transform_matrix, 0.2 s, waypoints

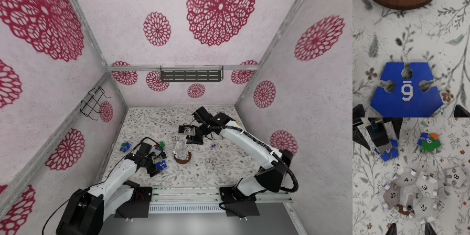R 240 -10 229, 0 54 -84, 100 -3 -1, 30. L 159 181 37, 12 -45 -88, -92 -38 7, 93. Camera -56 59 799, 64 0 -77, 0 -100 0
right matrix: 0.034 0.999 0.005 0.240 0.843 -0.031 0.537 -0.010 0.536 -0.014 -0.844 0.229; gripper: 0.030
left matrix: 0.363 -0.924 0.122 0.159 -0.807 -0.377 -0.455 0.181 0.466 0.067 -0.882 0.037; gripper: 0.093

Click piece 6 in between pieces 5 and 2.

right matrix: 0.031 0.999 0.007 0.241 0.842 -0.030 0.539 -0.010 0.539 -0.011 -0.842 0.229
left matrix: 0.359 -0.924 0.133 0.160 -0.814 -0.380 -0.439 0.185 0.456 0.049 -0.889 0.033; gripper: 0.094
